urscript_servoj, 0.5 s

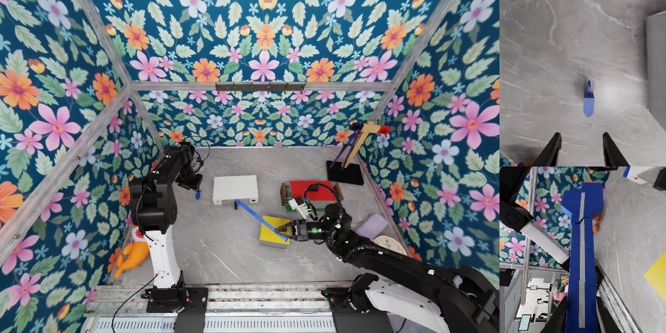R joints 32 66 19 32 -53 59, 180 -36 186, 7 98 -17, 29 -19 -94, 26. L joints 2 123 102 -68 0 18, 416 326 75, 0 2 -100, -27 -96 -2, 42. Camera -44 63 804, 63 0 -77, 0 -100 0
servoj([0.5607, 1.1468, 0.3351, 0.5519, -0.9218, 1.0278]) # right
rq_move(185) # right
servoj([0.0370, 2.1394, 1.7753, -1.1900, -0.0061, 0.3143]) # left
rq_move(141) # left

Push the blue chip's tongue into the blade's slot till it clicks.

rq_move(255) # right
servoj([0.0309, 2.1588, 1.7832, -1.1887, 0.0180, 0.2999]) # left
